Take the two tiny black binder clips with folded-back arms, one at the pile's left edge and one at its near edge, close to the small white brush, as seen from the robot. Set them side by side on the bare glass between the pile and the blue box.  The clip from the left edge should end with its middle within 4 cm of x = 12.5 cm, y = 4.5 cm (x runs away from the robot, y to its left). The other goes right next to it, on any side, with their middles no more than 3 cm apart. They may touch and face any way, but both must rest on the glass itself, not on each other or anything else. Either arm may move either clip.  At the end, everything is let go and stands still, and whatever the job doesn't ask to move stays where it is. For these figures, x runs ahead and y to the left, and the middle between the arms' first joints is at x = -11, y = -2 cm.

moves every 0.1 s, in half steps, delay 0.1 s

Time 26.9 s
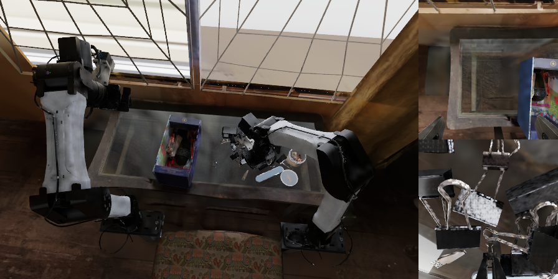C560 R547712343502600497588499547007 L430641364503588548600501491094

R499492482
R497492486
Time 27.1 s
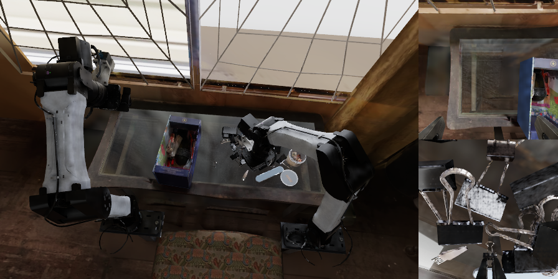C560 R547712342503600496588499547007 L430641364503588548600501491094

R495492488
R495492490
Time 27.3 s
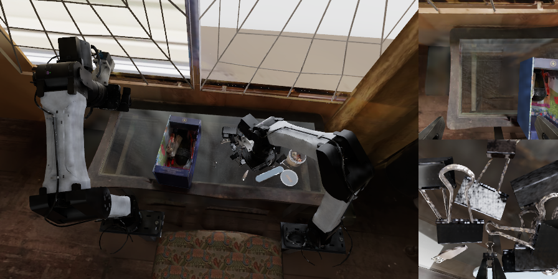C560 R547712342504600495588499547007 L430641364503588548600501491094

R495492490
R495492490
R495492492
R495492492
R495492492
R495492492
R495492492
R495492492
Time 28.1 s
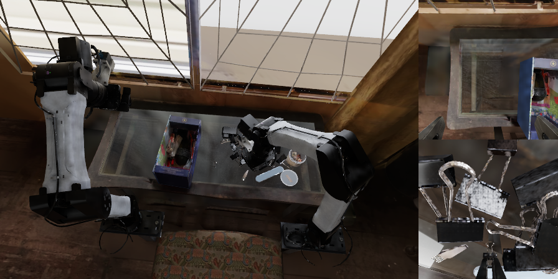C560 R547712341504600495588499547007 L430641364503588548600501491094

R496492494
R498494498
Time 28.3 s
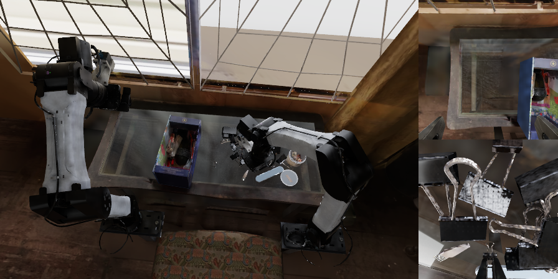C560 R546712341504600495588499547007 L430641364503588548600501491094

R500494500
R500494500
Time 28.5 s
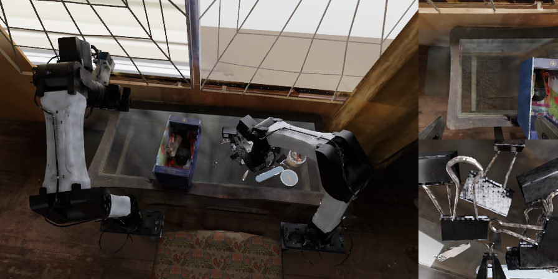C560 R546712341504600495588499547007 L430641364503588548600501491094

R500494500
R500494500
R500494500
R500494500
hold
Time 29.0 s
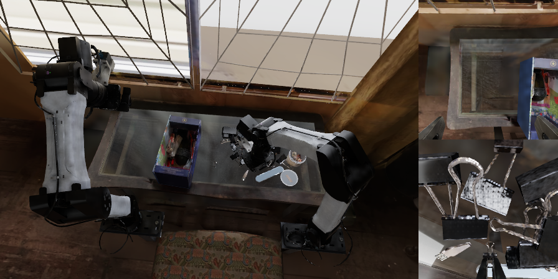C560 R546711341504600496589499547007 L430641364503588548600501491094

hold
hold
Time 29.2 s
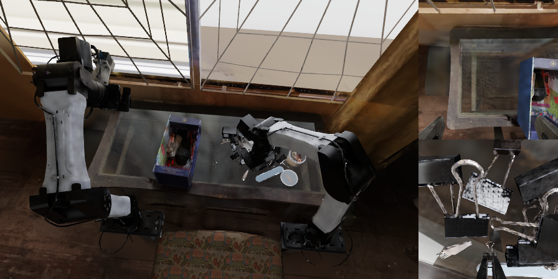C560 R546711341503600496589499546007 L430641364503588548600501491094

R502502496
hold
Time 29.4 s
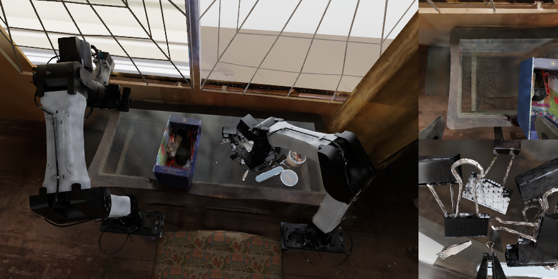C560 R546711341503600496589499546007 L430641364503588548600501491094

hold
hold
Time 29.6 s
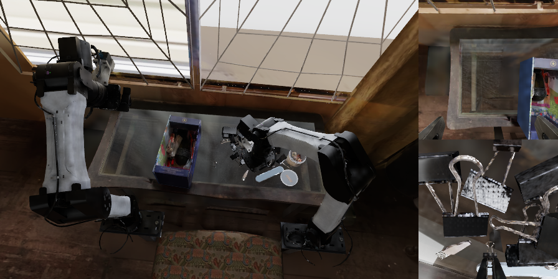C560 R546711341504600496589499546007 L430641364503588548600501491094

hold
R500466500
R500432500
R488428505502514500500
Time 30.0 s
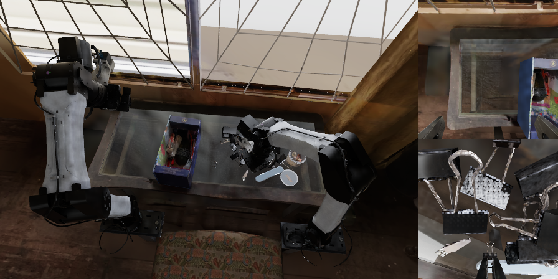C560 R547708340504600495589499546007 L430641364503588548600501491094

R476440508504528502500
R458466503500540500500
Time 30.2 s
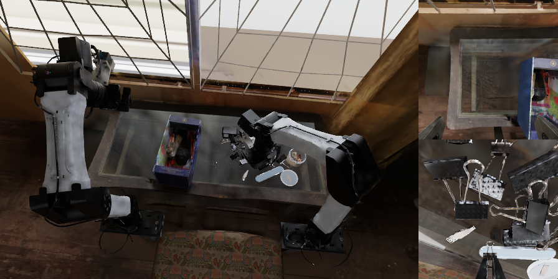C560 R545701342502600498591499542007 L430641364503588548600501491094

R444482500498548498500
R428492507500552498500
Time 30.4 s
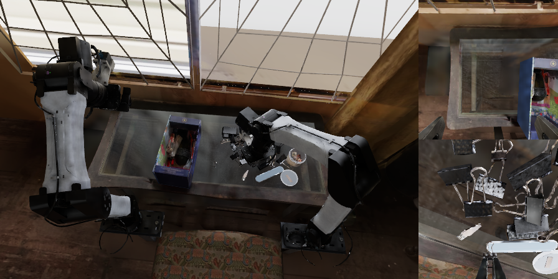C560 R541698342502600499594499533007 L430641364503588548600501491094

R422506509498554498500
R424516509498556498500
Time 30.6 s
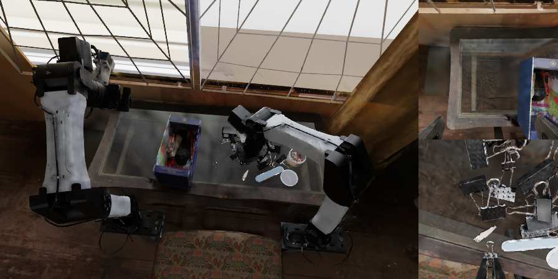C560 R534698342500600499597500522007 L430641364503588548600501491094

R425516511498556498500
R425520511500556498500
